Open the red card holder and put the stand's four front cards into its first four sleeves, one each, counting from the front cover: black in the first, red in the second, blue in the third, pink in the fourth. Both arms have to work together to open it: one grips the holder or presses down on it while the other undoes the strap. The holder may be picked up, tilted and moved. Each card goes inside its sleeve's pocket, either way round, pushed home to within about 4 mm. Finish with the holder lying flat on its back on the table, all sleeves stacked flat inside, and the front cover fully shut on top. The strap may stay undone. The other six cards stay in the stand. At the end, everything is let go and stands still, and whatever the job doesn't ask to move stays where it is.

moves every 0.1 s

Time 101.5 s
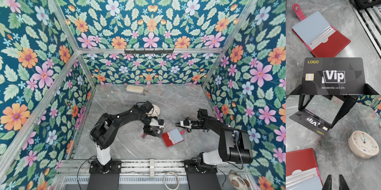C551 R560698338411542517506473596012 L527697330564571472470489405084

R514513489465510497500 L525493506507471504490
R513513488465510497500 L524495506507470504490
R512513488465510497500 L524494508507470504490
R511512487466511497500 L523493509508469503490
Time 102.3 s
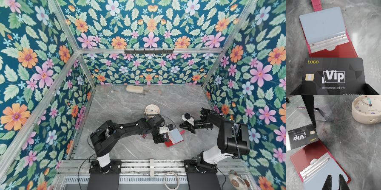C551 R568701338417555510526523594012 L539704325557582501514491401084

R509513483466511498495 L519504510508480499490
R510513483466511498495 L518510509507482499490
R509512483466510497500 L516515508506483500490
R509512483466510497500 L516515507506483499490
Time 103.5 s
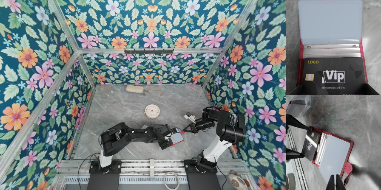C551 R576709336422562492552571547005 L545717324550585518540496408084

R504504482474506499496 L508491508505497496490
R504504482475506499500 L507492506504498497490
R504504482475506499500 L504494504503499498490
R502502482478505500500 L503496502
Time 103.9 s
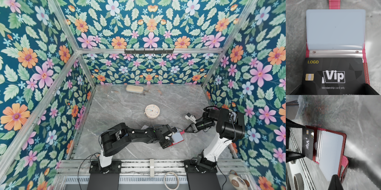C551 R578711336423562488556576532000 L546715325551583522542499409084

R500500483483503501500 L502497501
R498498484487501501500 L501497500
R497497485489500502500 L501498500
R497497485490500502500 L501498500
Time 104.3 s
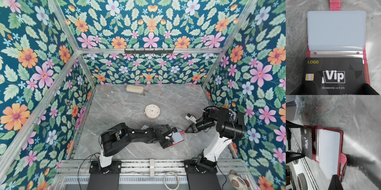C551 R578712335423562486557577527000 L547715326551583523542499409084

R496497486490500502500 L501498499
R497497487491500502500 L501498500
R497498490493500502500 L501498500
R498498493496500501500 L501498500
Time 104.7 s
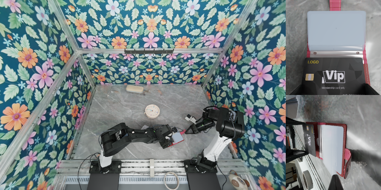C551 R578711333422560482556580522000 L547715326551583523542499409084

R499499496 L501498500
R499500498 L501498499
L501498500
L501498500
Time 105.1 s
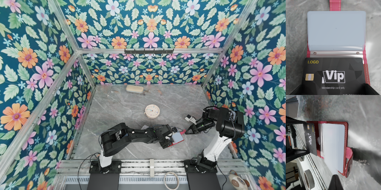C551 R578711332422559481556580520000 L547715326551583523542499409084

L501498500
hold
hold
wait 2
R498506500 L502502498500500498490
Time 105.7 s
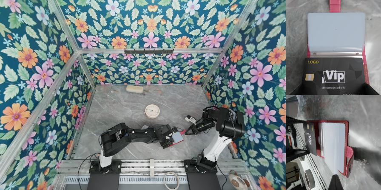C551 R577711332422559481556581520000 L547715326552582523542499409084

R496513498 L504504498501499496490
R495518498 L506506498502499495490
R496519500 L505509498502499495490
R496518502 L501513498501498497490
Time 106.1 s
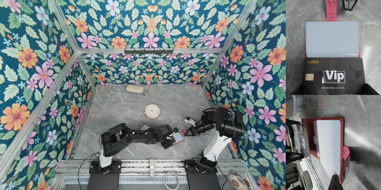C551 R577715330422559481556580519000 L550713325556579524541498409084

R494515502 L499514500
R493512502 L498514500
R492510502 L497516500
R494508503 L496517500
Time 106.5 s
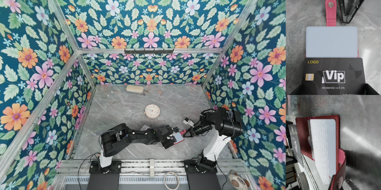C551 R575718329423561480557579520000 L551712325559577525541498409084

R495506503 L496519500
R496505504 L497519501
R496504503 L498517501
R495504503 L499515502
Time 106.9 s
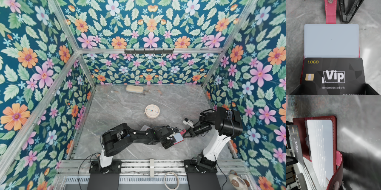C551 R575719329423561481558579520000 L551714325558578524541498409084

R495503503 L500513502
R496502503 L501512502
R496502503 L501511502
R496502503 L501509503
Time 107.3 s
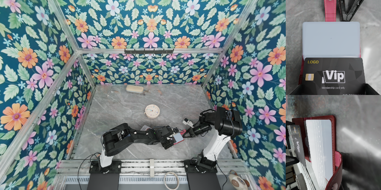C551 R575720329423561481557579520000 L551715325557578524541498409084

R497501503 L501508503
R497500503 L501508503
R499500502 L500508502
L500505502
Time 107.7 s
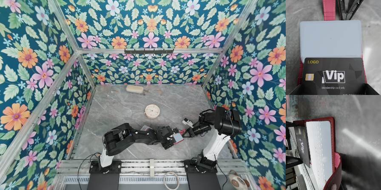C551 R574720330422560482556580520000 L551717326556579524542498409084

hold
hold
hold
hold
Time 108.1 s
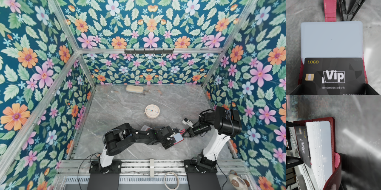C551 R574720330422559482556580520000 L551717326557578525543498410084

hold
L499501499
L498502500500499500490
L498502500
L497503500500498500490
L496504500
L496504499
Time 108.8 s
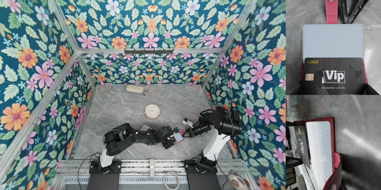C551 R574720330422559482556580520000 L552717326557578526544498410084

L495505499
L495505499
L495505498
L495505498
L495505498
